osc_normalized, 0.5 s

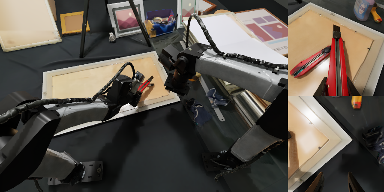R 295 -116 115, 9 -7 -99, -50 -86 2, 41. L 329 51 77, 59 -51 -62, -66 -75 -1, 31. Camera -2 71 635, 48 -8 -88, -7 -100 5

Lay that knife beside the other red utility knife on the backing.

[0.111, -0.359, -0.167, -0.220, -0.311, -0.089, 0.12, 0.424, 0.150, -0.037, -0.007, 0.009, -0.519, 1.00]
